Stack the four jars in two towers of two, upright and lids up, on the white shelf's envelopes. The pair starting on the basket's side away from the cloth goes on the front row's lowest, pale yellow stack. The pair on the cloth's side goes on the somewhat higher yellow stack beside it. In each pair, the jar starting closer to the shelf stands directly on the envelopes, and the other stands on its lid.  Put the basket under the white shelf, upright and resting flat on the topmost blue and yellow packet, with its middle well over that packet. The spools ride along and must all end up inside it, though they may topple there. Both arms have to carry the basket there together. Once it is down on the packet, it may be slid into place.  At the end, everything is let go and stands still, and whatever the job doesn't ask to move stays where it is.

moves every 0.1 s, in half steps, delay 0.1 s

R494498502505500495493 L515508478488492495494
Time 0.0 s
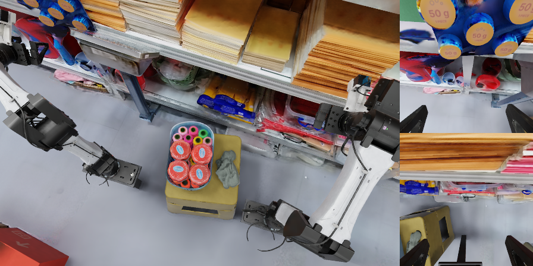C570 R594667320512588546597501475095 L367670389519556580597500477094

R489496505508500492493 L530518457477482490494
R472496503513496486500 L558524429465474484500
R462490504518494483500 L579520409460466482500
R451490501524494481500 L602518401456462481500
R449488501526494481500 L613526394451458478500
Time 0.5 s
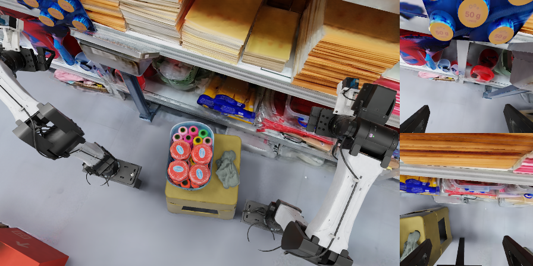C570 R586669319514584553598495482088 L380673376512569571599491492089

R445490502530492480500 L622534391446454475500
R443490505532492481500 L623542387441450474500
R441492503535490483500 L628544388441448474500
R441490503537490482500 L625544387443444473500
R438490502539490484500 L626546390443446473500
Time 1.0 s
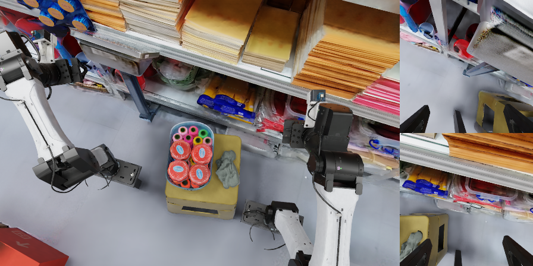C570 R570672317513573568599485497088 L411677357512586550597479514089

R438488502542490485500 L623546395446446475500
R440488499544490488500 L625546401444448477500
R442486499545490490500 L625546407445450479500
R440486499546488492500 L626542411446452483500
R439486497544488495500 L627542415447452489500
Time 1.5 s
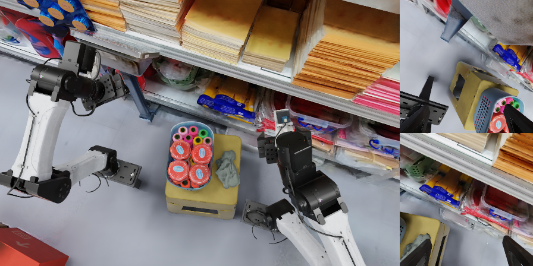C570 R553675314502556583596475515088 L444683338523594524591471529089

R441484495545490499500 L632544418448454497500
R442482490546490500500 L634544419449456503500
R443482488544492503500 L635538423456458505500
R445482486540492504500 L639528424462460506500
R448484483536494505500 L637518425466462503500
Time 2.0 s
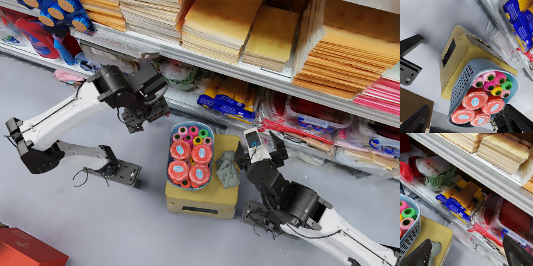C570 R537678310487538592590465527088 L474692321517598495588487546089

R452484482535494505500 L633518424468466504500
R458486480530496505500 L618522428471470508500
R461488479528496505500 L606522431473474509500
R468492481521498503500 L583516445480480509500
R473500482515496500500 L563512457486488508500
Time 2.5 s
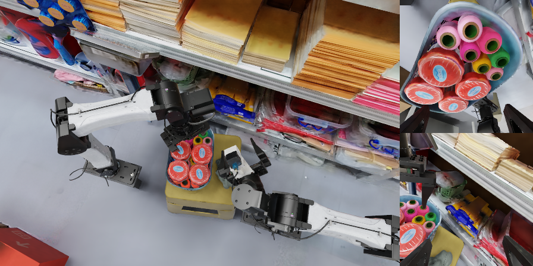C570 R526680305477525594586459532088 L499697308514597482582498557089

R485496491511500501500 L533504475491492506500
R498492499507504502500 L509500485493494506500
R505490503505506503500 L494496493495494505500
R505490503505506503500 L492496494497496505500
R502490501505504503500 L493496496497496505500
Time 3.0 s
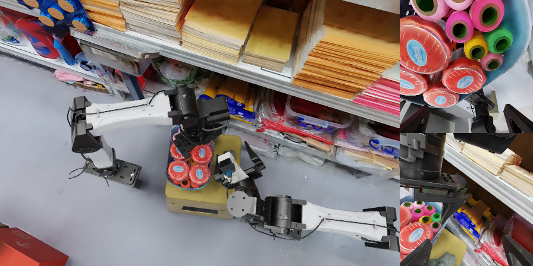C570 R525681304476523594585458531088 L502698306514597480581500559089

R502490501505504503500 L493496496497498505500
R502494501 L491496496497498505500
L489500497498500507500
L489504497498500507500
L493504498
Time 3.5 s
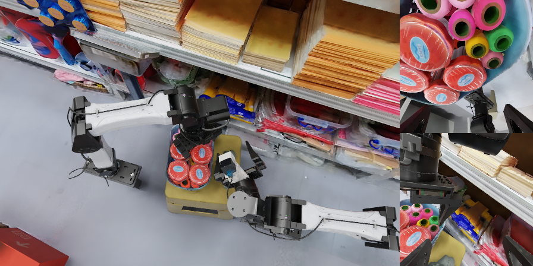C570 R525679305478521595586458529088 L502697306513597479581502559089

L496502499
hold
hold
hold
hold
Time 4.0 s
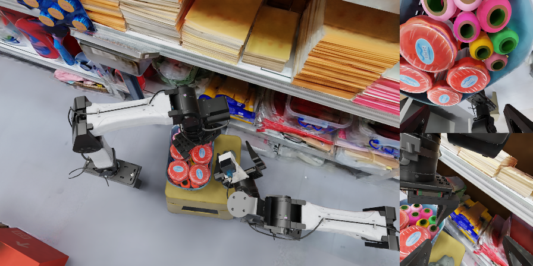C570 R525680305478521595586458529088 L501698306512597479581503559089

L509512502501502496482
L518526504502502493482
L518540504502504493491
L514550505503504495500
L509550504
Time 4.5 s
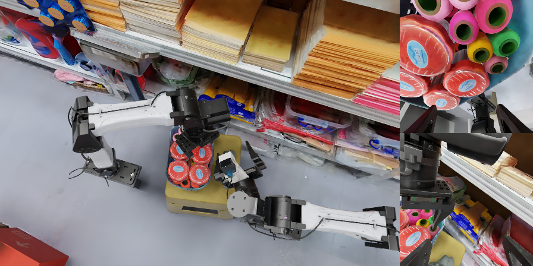C570 R525680305478521595586458529088 L502703306512597479581503559072

L509548504
L507542504501502496500
L505538503
L502528501
L498524501501502498500
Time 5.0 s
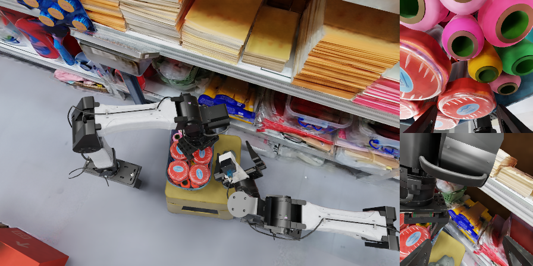C570 R525680305478521595586458529088 L502710306511597479581504559072

L501512502
L502506501
L500506500
L500506500
L498506501
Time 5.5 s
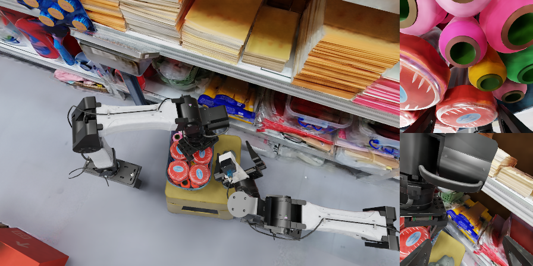C570 R525680305478521595586458529088 L502711306512597479581503559072

L499506502
hold
hold
L500496500
L500496500
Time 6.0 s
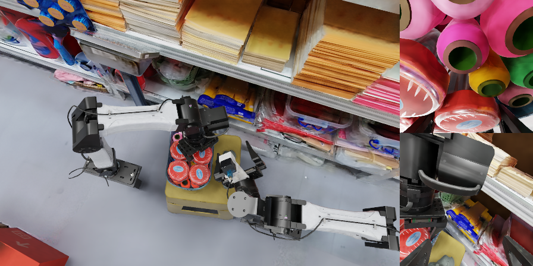C570 R525680305478521595586458529088 L502712306512597479581503558072

L498494501
L499496502
hold
hold
hold
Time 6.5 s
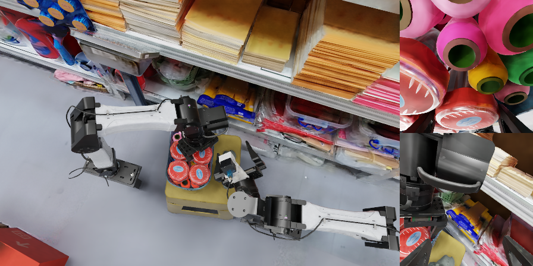C570 R525680304478521595586458529088 L502711306513597479581502558072

hold
R497498497 L500500500501500502460
R495496495501498502500 L500500500501500502460
R492494494501496502500 L500500500500500500460
R492492494501496504500 L500500500500500500460
R490488492502494506500 L498500499499500502460
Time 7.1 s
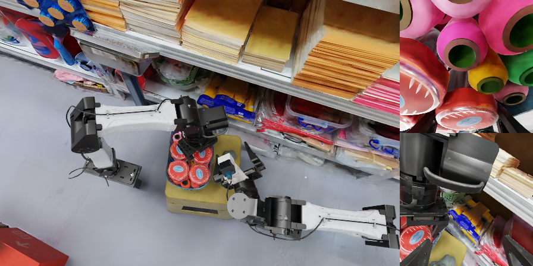C570 R524680303475521594585458532088 L502711306513597479581502558067

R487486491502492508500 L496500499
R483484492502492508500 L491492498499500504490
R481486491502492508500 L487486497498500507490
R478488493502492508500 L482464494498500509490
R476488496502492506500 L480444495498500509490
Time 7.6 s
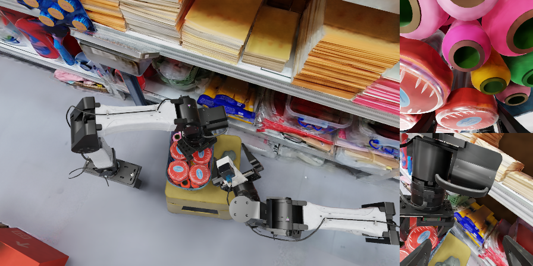C570 R521678302469519593585461536088 L500709305510597478581504558067

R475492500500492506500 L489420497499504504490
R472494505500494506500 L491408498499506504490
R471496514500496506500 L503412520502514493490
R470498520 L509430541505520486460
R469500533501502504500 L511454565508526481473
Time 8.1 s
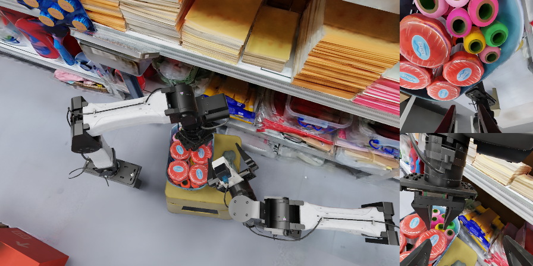C570 R517678302466519592584462539088 L502691307517596480584496554023

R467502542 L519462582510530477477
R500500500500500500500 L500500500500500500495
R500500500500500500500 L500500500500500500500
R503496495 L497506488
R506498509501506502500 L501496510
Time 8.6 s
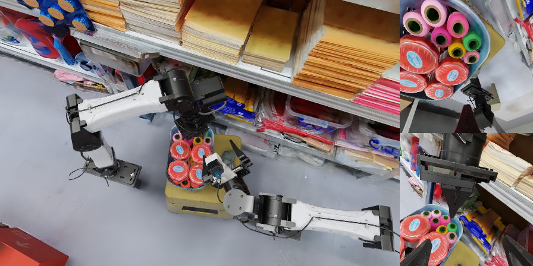C570 R514679304465520592583461540088 L503688313521596482587490548000

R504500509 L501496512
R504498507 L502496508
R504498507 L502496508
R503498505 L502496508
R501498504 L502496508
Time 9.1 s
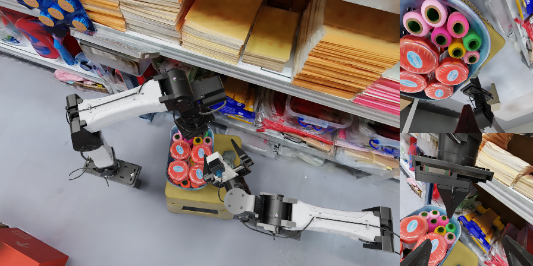C570 R515679305466520592583461539088 L502688314521596482587490549000

R501496504 L503496503
R501496504 L502496501
R502496501 L502496501
R502496499 L502496501
L502496501
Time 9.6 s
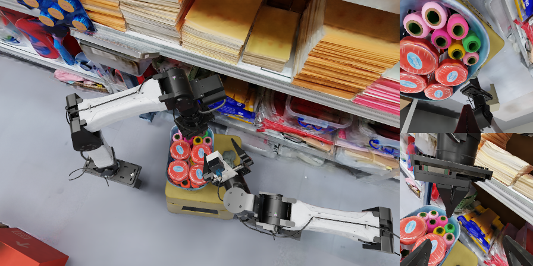C570 R515679306467520592584461538088 L502688314521596482586490549000

L502496501
hold
hold
hold
hold
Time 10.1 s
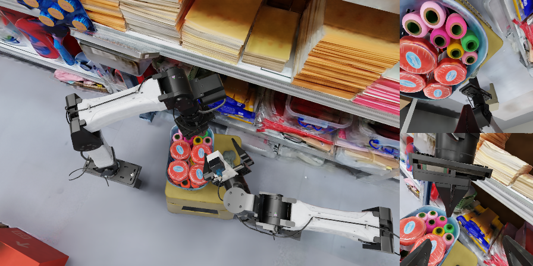C570 R515679306468520593584461538088 L503688314522596482586489549000

R529506501499512496500 L503520487495488505540
R556516502497522490500 L505540472492476510540
R564514498497522490500 L499562457491478519540
R559508495500518492500 L490572447490482523540
R538502494500512494500 L494552460492490517540
R522500496501508496500 L496536478495492512522
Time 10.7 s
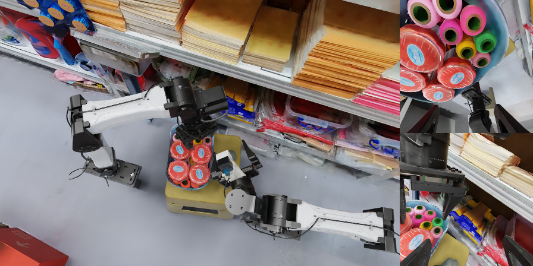C570 R525681305479520596588461528088 L502695308516597479581499558085

R508502498498504494500 L499520490498496507506
R504498499 L497520490498498507500
L496520491498500507500
R501496498 L496520491498500507500
R499496498 L496518493500500506500
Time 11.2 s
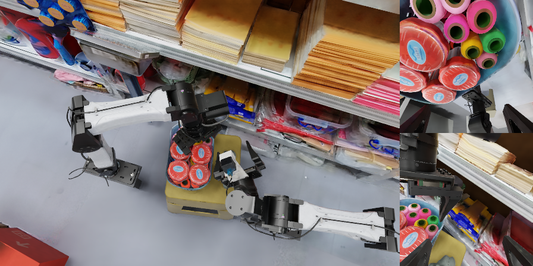C570 R525681305480521596588460527088 L502697308515597479580500560088

L499512496
L499510496
L499508498
L500504500
hold
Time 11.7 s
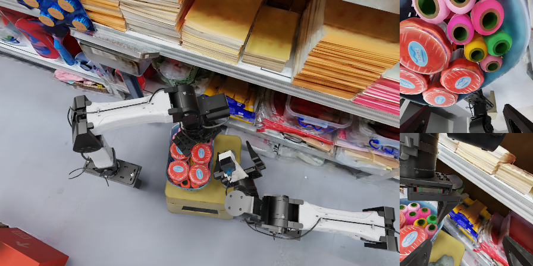C570 R525681305481521596587459527088 L502698307514597479580502560088

hold
hold
hold
hold
L501510498499506498485
L505524495501512496485
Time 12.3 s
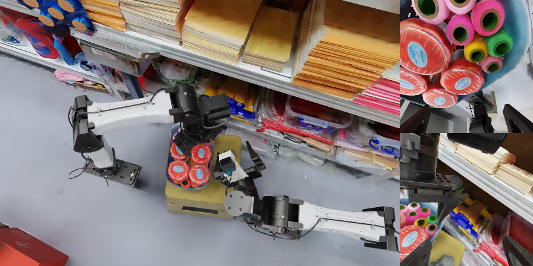C570 R525681305481521596587459527088 L502699307513597479580502559078

L502536493501512496492
L502542491501512496500
L505536495501508496500
L506530498500506494500
L506526500500504494500
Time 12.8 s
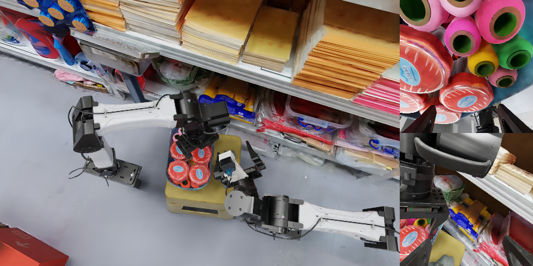C570 R525681305481521596587459527088 L501707306511597478583503556074

L502526499
L499518498499502496500
L498512499
hold
hold
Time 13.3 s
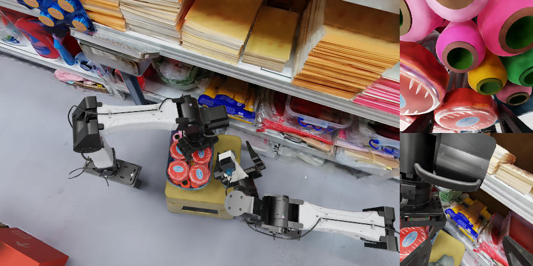C570 R525681305481521596587459527088 L502712306511597478583503556074

L494496500
L494496500
L494494500
L493496498
L493496498
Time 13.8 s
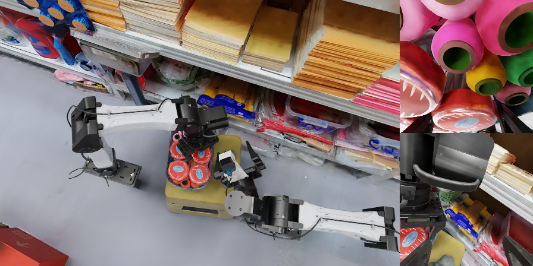C570 R525681305481521596587459527088 L502712306512597478583502555074

L494498500
L496498499
hold
hold
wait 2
R499498498502498499500 L498500499501500502460
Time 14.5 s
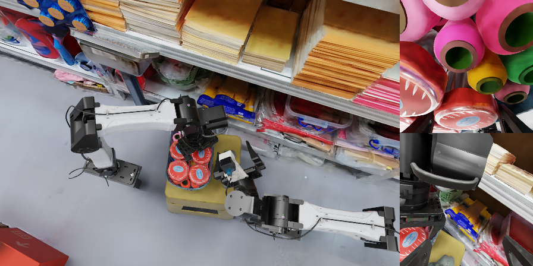C570 R525681305480521596587459527088 L501711306512597478584502555071

R497496495502496499500 L498500499501500502460
R494494491502494501500 L500500500501500502460
R491496490502492501500 L501500502501500502460
R491494490502490501500 L498500501501500502460
R489494490502490501500
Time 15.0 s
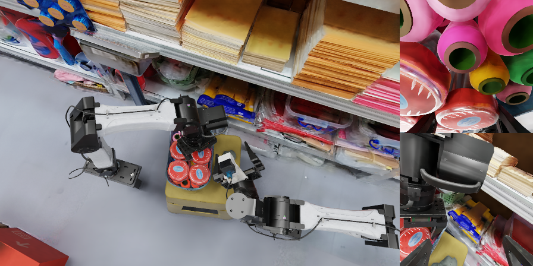C570 R524679304476520595587461530088 L501711306512597478584502555067

R487498489502490499500 L492492500499500504490
R482500488502488499500 L487484499500500506490
R479502491502488499500 L485464498498500509490
R480502493500488500500 L485446498498500509490
R474506496499488498500 L489424499500502506490
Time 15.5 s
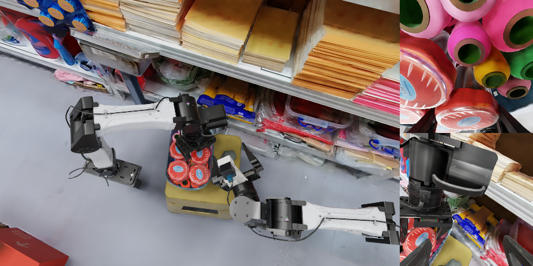C570 R521676302471517594587464533088 L499706305510597477584505555067

R471510499499488498500 L493416498501504504490
R467512509499490498500 L506422521502512493490
R467516515499490496500 L516436545506520484490
R466522529499494496500 L527452570509526473490
R464524536498496494500 L537458585512526466490
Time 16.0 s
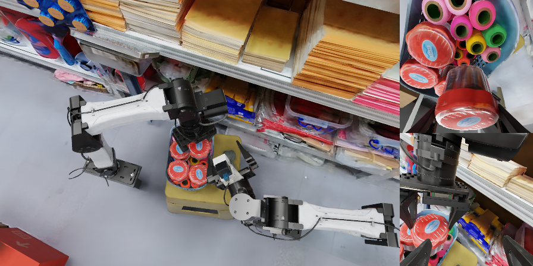C570 R517675304468516593587465536088 L500690310515597480587497549067

R462530553498498494500 L543460586512530460490
R459530564500498494500 L550458580511532454490
R463532578501498496500 L551460569510532452490
R462532582501498496500 L554460562510532452490
R466528583501494498500 L551462551509526454490
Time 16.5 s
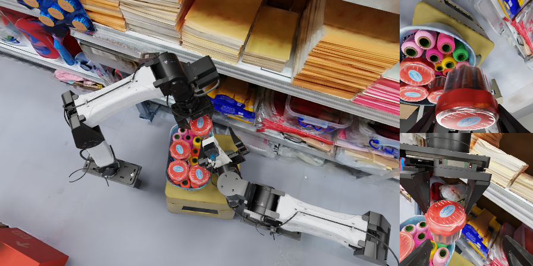C570 R512682321477520595587460529088 L501684326530594481591478534067

R466526581501492498500 L549462543508522459490
R473514571502492501500 L541472531506512467490
R475508562502492501500 L534476520506506476490
R483500546503494503500 L532480512503504481490
R490496534503496503500 L530480511504502482490
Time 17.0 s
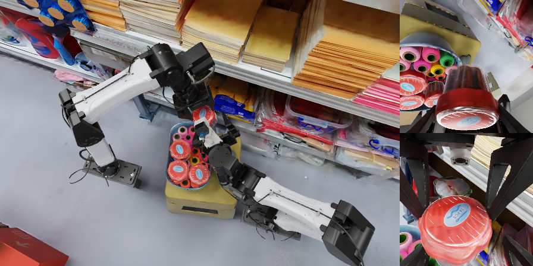C570 R509689333478523595585457530088 L503683329536591481591470529067

R494494518 L527480509502502483490
R495492512 L527482509502502483490
R496492507 L527482507502500483490
R496494507 L525482510502500485490
R497496505 L520486511503500489490
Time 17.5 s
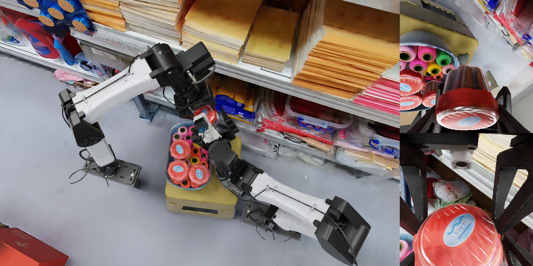C570 R509688335478522595586458529088 L505682329539590481590467528067

R497498505 L513488509502500491490
R497498503 L508496506
R497498503
hold
L498504499
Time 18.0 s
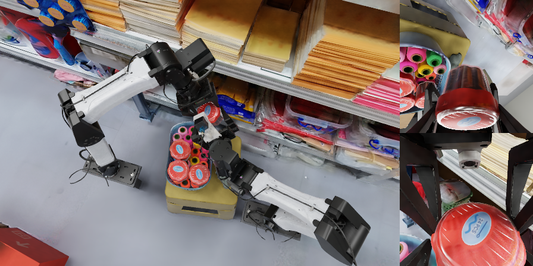C570 R508688335477521595586458531088 L507680330544588482588462528067

L498504499
L498504499
L498504499
L498504499
L498504499
L498504499
L498504499
R504498501498500499460 L498504499
R509496502498500499460 L498504499
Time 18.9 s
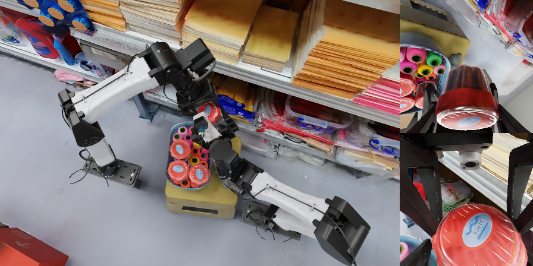C570 R509687336478521595586458529067 L506680330543588481589463528067

R506496500498498499460
R506494498498498499460
R503494497499498498460
R503496497500498500460
R501496498
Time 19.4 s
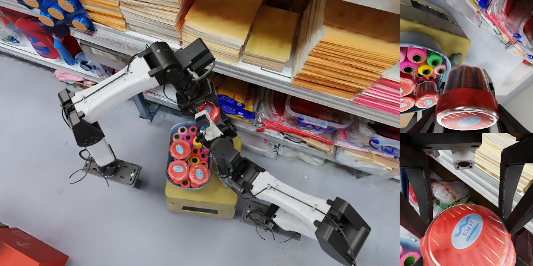C570 R510687336478522595586458529064 L507680331543588481588463529067

R501496498
R501496498
R501494498
R501494498
R499496496
R499496496 L496502501
R497496497 L494502500
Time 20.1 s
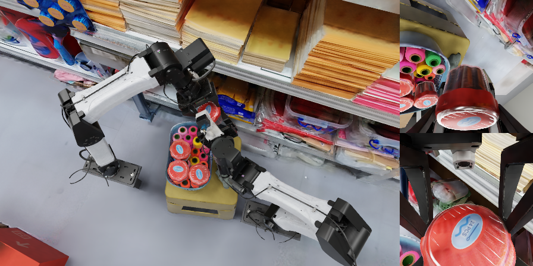C570 R511687336478522595585457530064 L507680331544588481588462529067

R498496499 L496500499
R498496499 L496500499
R499496498
R499498498 L494500500501500504522
R504502499 L491500496501500504522
R507504494501502502490 L481490492500500506520
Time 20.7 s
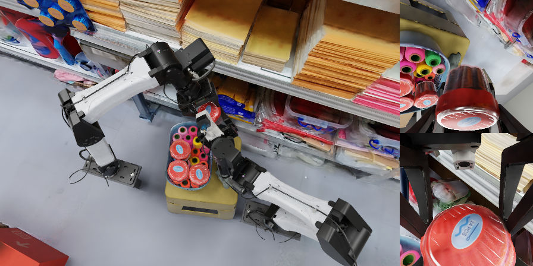C570 R510686336476521595585458531064 L505681330542589481589464527088

R512512489 L479474491497498505500
R513524480495504495490 L479450491498500501500
R518530473494504493490 L477434492499502498500
R525520479491502498490 L473428491507514488500
R536514486488500501490 L466434490516526481500
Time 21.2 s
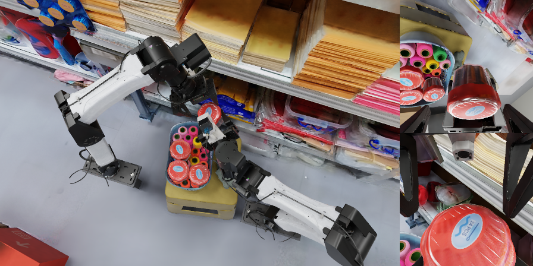C570 R511684332473520594586461533064 L501672329542589482590461519088

R541488508486500508490 L459444486523540477500
R542468524485498512490 L457442478530550472500
R531434548484498517490 L464460466532562473500
R520406561485496522490 L472484458534570481500
R510390576486494524490 L488508454534578489500
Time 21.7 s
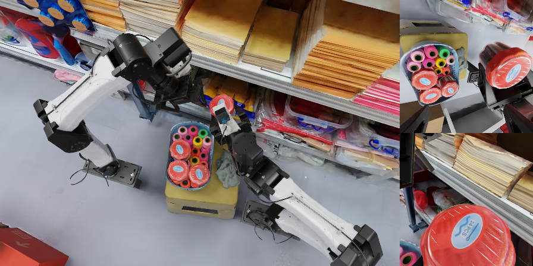C570 R519669338471519594590472533064 L492666325547587486586451484088

R502396588483492523490 L498524447535584493500
R497410606481492522490 L505536441534590497500
R496418617481492522490 L506542443537592501500
R497440631483492521490 L512546443538592502500
R500458641484494519490 L514556445538594504500
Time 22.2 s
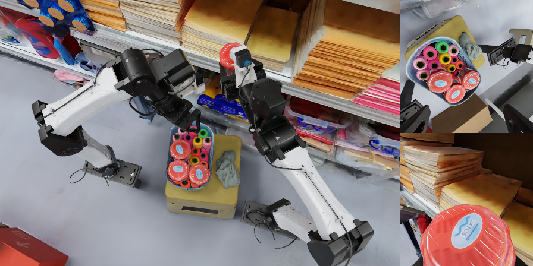C570 R522640361468514594594489533064 L490673314536592481560462430088

R501494645485496514490 L519566445536592509500
R501520645487498512490 L524574448536592511500
R494544617489500505490 L529574451535590514500
R486554597492502502490 L530572451534588512500
R484554566 L531570455534584510500
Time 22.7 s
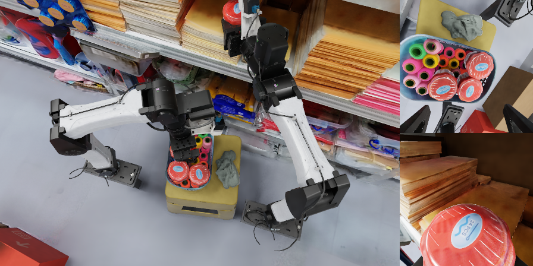C570 R524640386467517593594497534064 L491687303514598486506485401088

R487544553 L530568457532582510500
R491536537 L529562461529574509500
R494538531501504502490 L530558463525568510500
R496546524 L526550464519552508500
R497556521491504498490 L522542467514538507500
